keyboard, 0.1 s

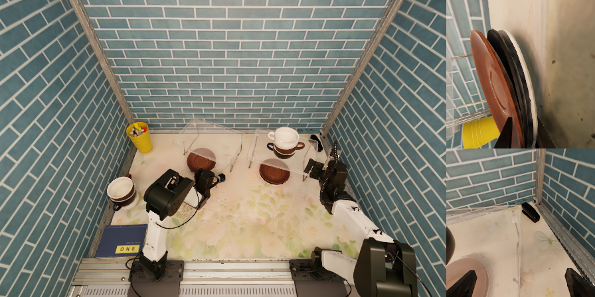R 430 700 506, 27 37 89, 94 8 -32, 96. L -110 868 572, -15 41 90, 5 91 -40, 22. Camera 892, 0 76 65, 100 0 0

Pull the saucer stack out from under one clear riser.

L> d2 s13 q1 x3
